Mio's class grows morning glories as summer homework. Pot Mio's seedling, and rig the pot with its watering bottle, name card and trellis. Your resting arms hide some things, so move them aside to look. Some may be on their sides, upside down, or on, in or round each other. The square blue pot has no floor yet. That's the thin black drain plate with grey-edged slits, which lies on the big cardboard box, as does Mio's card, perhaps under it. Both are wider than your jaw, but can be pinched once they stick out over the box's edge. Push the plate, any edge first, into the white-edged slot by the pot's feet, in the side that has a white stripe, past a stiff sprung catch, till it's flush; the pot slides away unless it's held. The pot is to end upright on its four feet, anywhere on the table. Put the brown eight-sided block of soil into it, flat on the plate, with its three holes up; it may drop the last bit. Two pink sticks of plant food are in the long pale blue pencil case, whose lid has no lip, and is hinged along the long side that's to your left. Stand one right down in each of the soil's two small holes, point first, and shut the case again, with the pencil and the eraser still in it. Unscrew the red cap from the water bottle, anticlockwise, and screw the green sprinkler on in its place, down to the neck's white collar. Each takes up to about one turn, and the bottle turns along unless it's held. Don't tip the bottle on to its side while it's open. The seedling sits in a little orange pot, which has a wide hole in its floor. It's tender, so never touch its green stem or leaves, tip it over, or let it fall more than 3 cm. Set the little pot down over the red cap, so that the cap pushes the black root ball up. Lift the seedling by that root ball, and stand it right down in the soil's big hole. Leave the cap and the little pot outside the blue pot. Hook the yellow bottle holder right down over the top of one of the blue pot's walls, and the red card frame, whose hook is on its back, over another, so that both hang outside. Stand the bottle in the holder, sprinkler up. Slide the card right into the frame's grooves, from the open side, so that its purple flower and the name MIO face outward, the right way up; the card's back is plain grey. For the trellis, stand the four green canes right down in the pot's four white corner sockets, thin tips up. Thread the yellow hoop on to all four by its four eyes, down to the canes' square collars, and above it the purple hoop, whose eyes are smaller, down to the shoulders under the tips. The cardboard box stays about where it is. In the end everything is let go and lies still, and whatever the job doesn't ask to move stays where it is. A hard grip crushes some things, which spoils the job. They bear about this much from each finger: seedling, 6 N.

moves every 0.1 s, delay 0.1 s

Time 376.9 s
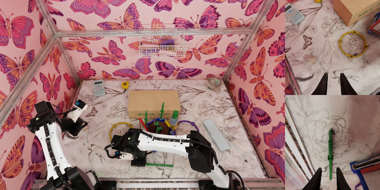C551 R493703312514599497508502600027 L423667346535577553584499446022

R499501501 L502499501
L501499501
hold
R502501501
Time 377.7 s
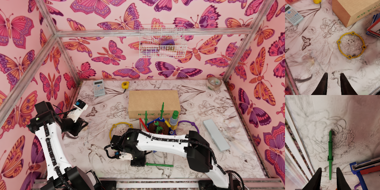C551 R493703312515599497507502600027 L423667346536576553584498446022

R499504501501500501500
R497509501501500502500
R497519502501500503500
R497528502501500504500
R499532501501500503500
R498530502501500504500
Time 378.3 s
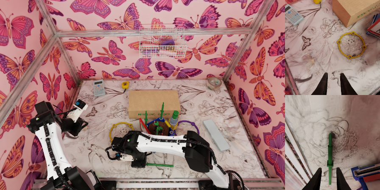C551 R493707312515599497506502600027 L423667346536576553584498446022

R498523502501500503500
R500519502
R502512502501501501500
R504509501500501499500
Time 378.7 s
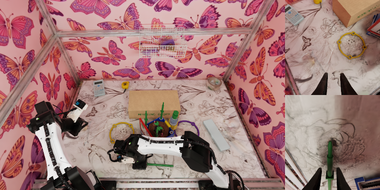C551 R494714311514599498506502600027 L423667346536576554584498446022

R503505501
R503505501
R502504501
R502503501
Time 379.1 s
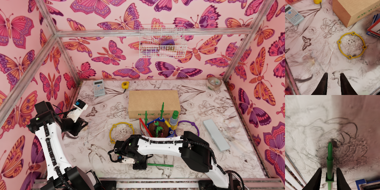C551 R494716311514599497506502600027 L423667346536576554584498446022

R502503501
R502503501
R502503501
R502503501
R502503500
R501502500
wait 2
